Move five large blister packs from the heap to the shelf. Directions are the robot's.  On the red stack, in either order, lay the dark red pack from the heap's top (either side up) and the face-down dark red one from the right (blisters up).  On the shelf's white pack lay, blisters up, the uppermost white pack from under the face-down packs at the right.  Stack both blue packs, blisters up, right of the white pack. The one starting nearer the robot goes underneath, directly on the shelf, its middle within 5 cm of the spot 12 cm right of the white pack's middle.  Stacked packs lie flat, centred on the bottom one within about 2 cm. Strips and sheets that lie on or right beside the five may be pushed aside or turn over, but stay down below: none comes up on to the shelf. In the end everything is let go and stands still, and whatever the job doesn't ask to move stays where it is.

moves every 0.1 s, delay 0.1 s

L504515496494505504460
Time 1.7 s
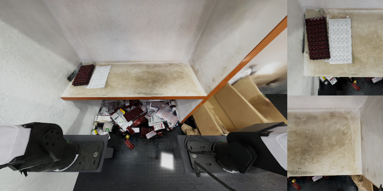C554 R545503321501586551600501497092 L433504320503588547600498498092

L509529492487511508460
L513548486479519513471
L515558483474525518489
L513563479472530521495
L511561478472533523500
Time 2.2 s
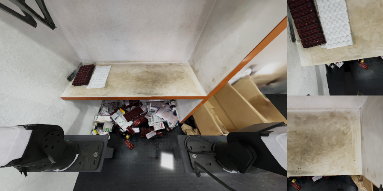C554 R545503321501586551600501497092 L440520315501597524597505477042

L508557477473535524500
L506555478474536523500
L504553479476537523500
L504551480478538522500
L503546481480538521500
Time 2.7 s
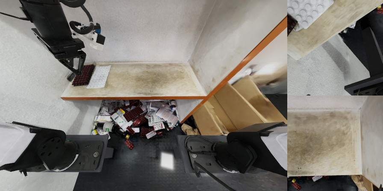C554 R545503321501586551600501497092 L446546304477597490572510431042

L502543482481536520500
L500538484484533518500
L499536486486531517500
L499535487488530516500
L499536487488530516500
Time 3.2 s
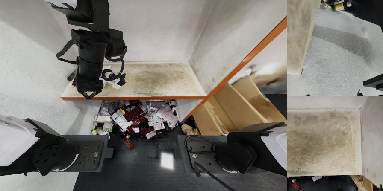C554 R545503321501586551600501497092 L448565296450585484532501405042

L499538488490530516500
L499539489492530515500
L499541492496529514500
L499542494499527513500
L499541498503524512500
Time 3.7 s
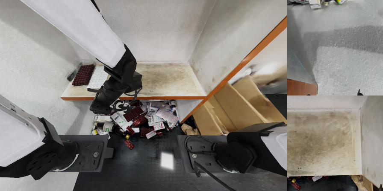C554 R545503321501586551600501497092 L450584291433575499494493400042

L499540500506521510500
L501538505509516506500
L502536508510513504500
L504535511511509502500
L506535512512507500500
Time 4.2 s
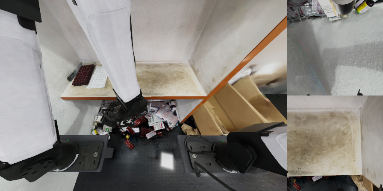C554 R545503321501586551600501497092 L452604291433570522471502404042

L508535513514505498500
L510534515516504496500
L515537518518504494500
L520540520520504492500
L526544521523505488500
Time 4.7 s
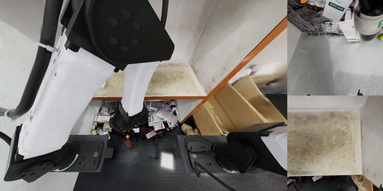C554 R545503321501586551600501497092 L457622297441570540465523409042

L529546521526505486500
L531547519528504482500
L533547518530502479500
L534543515531501475500
L534540512531500472500
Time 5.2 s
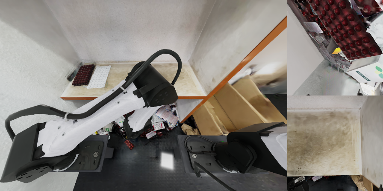C554 R545503321501586551600501497092 L472646305467565568472562427042

L528531507527498474500
L521525503523497477500
L512511502516496485500
L504501502510497492500
L501495503506497496500
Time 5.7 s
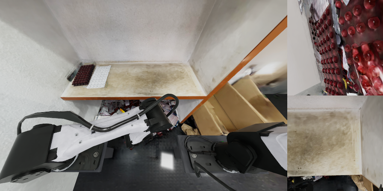C554 R545503321501586551600501497092 L483660307486552584494585447042

L501496502505498497500
L500497502504498498500
L500498501503498498500
L500498501503499498500
L500499500
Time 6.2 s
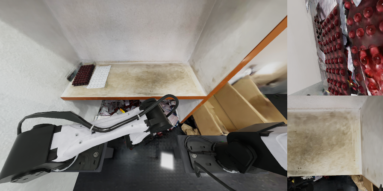C554 R545503321501586551600501497092 L483659308485549586498587450042

hold
hold
hold
hold
L502504501501495501500
L502507501503489503500
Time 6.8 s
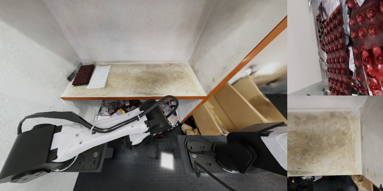C554 R545503321501586551600501497092 L483659307484547587497587452042

L505505503506486500500
L510501506509484494500
L510502508509484491500
L509504509509484490500
L504504511507488489500
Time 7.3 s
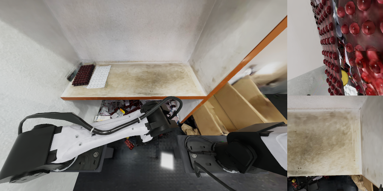C554 R545503321501586551600501497092 L482661308464539585493589456042

L495504512504492490500
L487504512500495495500
L483503512498497501500
L483503505496499506500
L483503504495500508500
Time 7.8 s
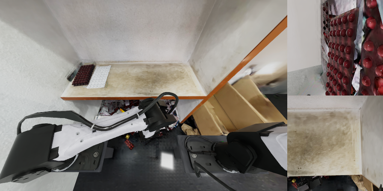C554 R545503321501586551600501497092 L484662314463537585510593463042

L485503505496500506500
L484502506496500506500
L483502506495500507500
L483503505495500507500
L484503506495500507500
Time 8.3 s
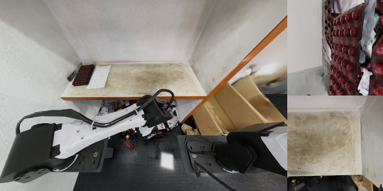C554 R545503321501586551600501497092 L483662316463537585509593464042

L486504503495500506500
L488504501495500506500
L490504499495500505500
L491503499496500504500
L491503499496500503500
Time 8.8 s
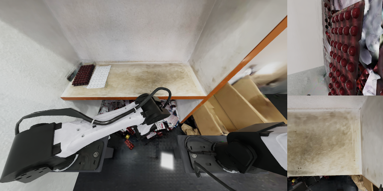C554 R545503321501586551600501497092 L481662318462537585507593463042

L491503499496500503500
L492503499497500503500
L496503499
L497503499
L498502498
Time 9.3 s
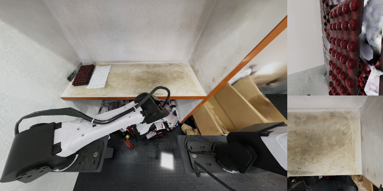C554 R545503321501586551600501497092 L479662318461538584504592461042

L498502498
L498502498
L498502499
L498502499
L498502499
L499502499
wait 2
L499501499499500500495
L499500499500500500495
L500498500501500500494
L501496501502500500494
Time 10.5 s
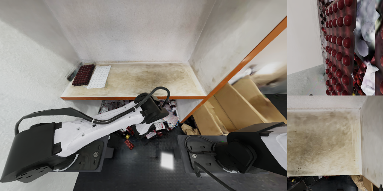C554 R545503321501586551600501497092 L479663317461539584504591459037

L502494501503500501494
L503492502504500501494
L504489503505500501494
L505487503506500501494
L505487503506500501494
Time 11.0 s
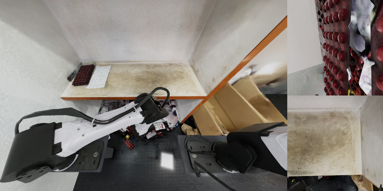C554 R545503321501586551600501497092 L477663317461539583503591459026

L506487504506500500494
L507488504506500500494
L508488504506500500494
L509488505506500500494
L508488505506500500494
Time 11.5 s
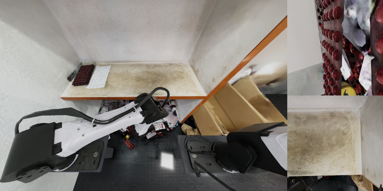C554 R545503321501586551600501497092 L477663316461539583502591458015

L508489505506499499495
L508490505505499499495
L509492505504500498495
L510494504503500497495
L510497503501500497495
